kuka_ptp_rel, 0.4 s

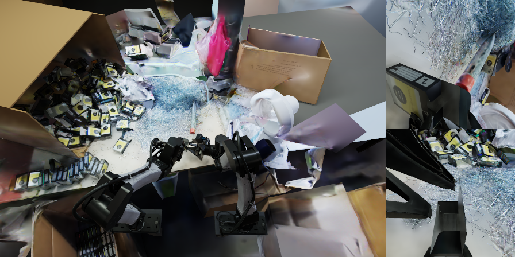R joints 16 125 39 69 -57 -13, 354 17 54, 28 95 -15, 96 -28 -2, 22. L joints -33 84 35 12 -13 -98, 349 50 101, 79 -23 -58, 55 -18 82, 28. Camera -92 -6 978, 51 0 -86, 2 -100 1

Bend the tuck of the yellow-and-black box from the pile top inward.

R: GRIP(18.7)
L: PTP_REL {A1 0.10, A2 0.01, A3 -0.51, A4 1.07, A5 0.09, A6 -0.02}
L: GRIP(28.9)
